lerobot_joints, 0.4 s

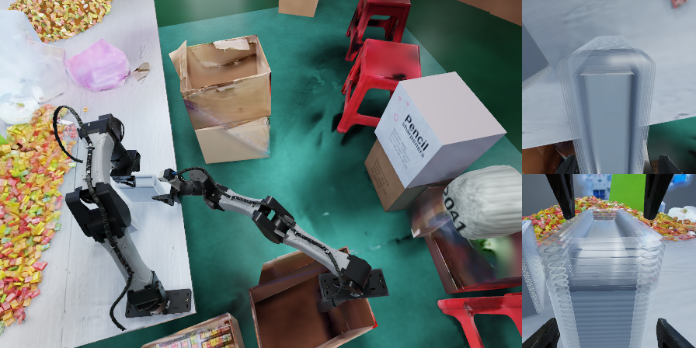R joints 52 179 151 26 -33 0, 384 335 73, 9 100 -1, 100 -9 -1, 75. L joints 11 120 115 -86 0 -74, 391 387 154, -1 0 -100, 100 -8 -1, 59. Camera -146 -20 990, 52 -3 -86, -9 -100 -2
{"right_j1.pos": 52.3, "right_j2.pos": 178.7, "right_j3.pos": 151.5, "right_j4.pos": 26.2, "right_j5.pos": -32.6, "right_j6.pos": 0.1, "right_grip.pos": 80, "left_j1.pos": 11.4, "left_j2.pos": 119.7, "left_j3.pos": 114.9, "left_j4.pos": -85.6, "left_j5.pos": 0.2, "left_j6.pos": -74.2, "left_grip.pos": 63}

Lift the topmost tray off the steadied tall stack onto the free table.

{"right_j1.pos": 52.4, "right_j2.pos": 178.5, "right_j3.pos": 151.2, "right_j4.pos": 25.6, "right_j5.pos": -32.3, "right_j6.pos": 0.1, "right_grip.pos": 62, "left_j1.pos": 11.5, "left_j2.pos": 119.0, "left_j3.pos": 113.3, "left_j4.pos": -85.1, "left_j5.pos": 0.2, "left_j6.pos": -74.4, "left_grip.pos": 64}
